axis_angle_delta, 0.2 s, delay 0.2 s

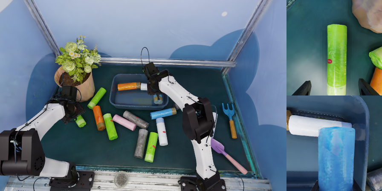R 458 -89 117, 43 -7 -90, 6 -99 11, 38. L 301 363 85, 31 29 -91, 69 -72 0, 71. Camera -96 -42 870, 56 4 -82, 5 -100 -1

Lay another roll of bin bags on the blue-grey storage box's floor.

right position: 0.2 0.4 -7.0; rotation: 0.57 0.13 -0.81 3.7; gripper: 2.7
left position: 2.3 1.4 -6.0; rotation: 0.15 -0.04 -0.99 0.6; gripper: 7.2
